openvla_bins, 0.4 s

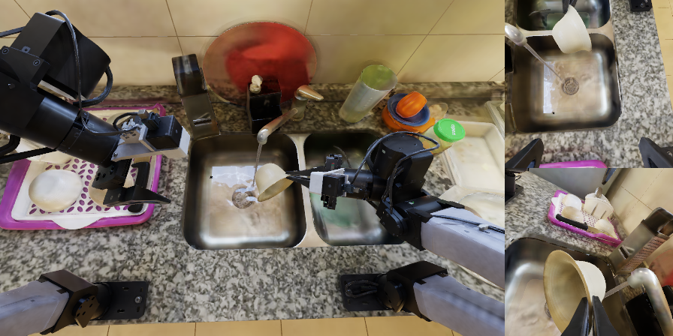R 82 15 457, -95 -12 29, 10 -99 -7, 5. L -140 8 369, 57 39 73, -4 89 -45, 91. Camera 710, 1 -42 -91

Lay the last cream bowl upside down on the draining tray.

103 129 111 177 113 101 0 128 128 128 129 127 128 255
